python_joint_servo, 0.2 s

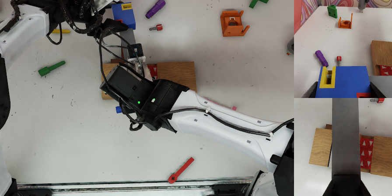R joints 57 98 69 -39 21 42, 263 -14 109, 51 10 -85, 18 -98 -1, 30. L joints -17 122 90 -17 52 44, 455 27 132, 15 -87 -46, -99 -17 -1, 64. Camera 0 0 854, 31 -5 -95, -3 -100 4
right.servo_j([0.998, 1.703, 1.209, -0.686, 0.372, 0.740])
right.gripper.move(0.030)
left.servo_j([-0.299, 2.134, 1.571, -0.300, 0.913, 0.769])
left.gripper.move(0.064)

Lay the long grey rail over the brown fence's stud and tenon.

right.servo_j([0.999, 1.703, 1.209, -0.686, 0.373, 0.741])
right.gripper.move(0.000)
left.servo_j([-0.333, 2.048, 1.418, -0.202, 0.905, 0.721])
left.gripper.move(0.022)
